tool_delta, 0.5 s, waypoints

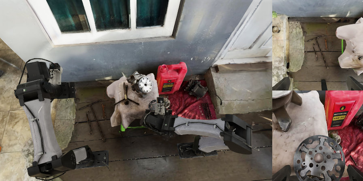R 96 844 320, -1 64 77, 100 4 -2, 92. L -346 641 339, -5 88 46, 100 1 9, 92. Camera 862, -2 88 47, 100 2 0

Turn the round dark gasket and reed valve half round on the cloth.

R494500505498499498500
